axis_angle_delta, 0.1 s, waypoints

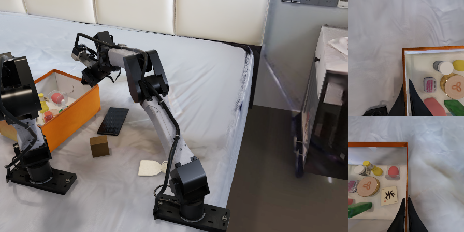R 394 285 112, 13 76 -64, 99 -17 -1, 4. L 130 418 94, 8 45 -89, 98 -18 -1, 4. Camera -589 -366 787, 77 24 -60, 29 -96 -1

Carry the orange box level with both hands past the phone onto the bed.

right position: -0.4 0.0 -1.4; rotation: -0.76 0.45 0.47 1.6; gripper: 0.0
left position: -0.6 -0.6 -1.5; rotation: -0.81 0.41 0.42 3.0; gripper: 0.0
